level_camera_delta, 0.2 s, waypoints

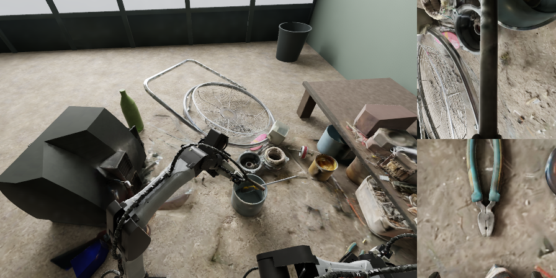R 467 766 107, 35 90 25, 59 0 -81, 65. L 47 616 446, 39 78 49, -59 62 -52, 10. Camera 884, -1 73 68, 100 2 0

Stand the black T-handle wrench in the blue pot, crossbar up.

R500500500500500500501 L514558501502490525490
